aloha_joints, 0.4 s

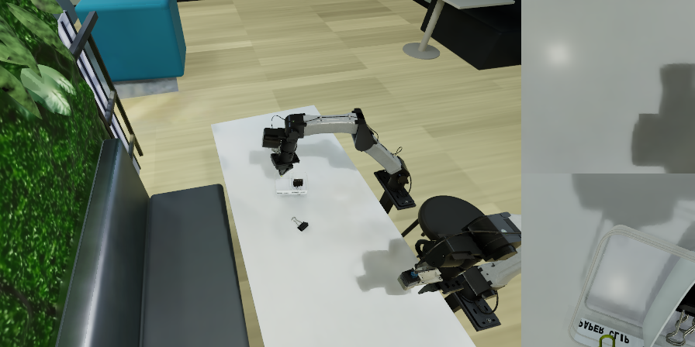R joints -13 137 134 -79 0 70, 480 -341 98, 12 -3 -99, -99 -12 -12, 6. L joints -2 74 76 -74 -2 -6, 262 226 204, 30 2 -95, 7 -100 0, 26. Camera 727 422 979, -14 -66 -74, -98 22 -1
[-0.035, 1.288, 1.319, -1.300, -0.031, -0.100, 0.28, -0.228, 2.396, 2.339, -1.387, 0.002, 1.224, 0.07]

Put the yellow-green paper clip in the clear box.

[-0.035, 1.288, 1.319, -1.300, -0.031, -0.100, 0.28, -0.228, 2.487, 2.279, -1.337, 0.002, 1.225, 0.00]
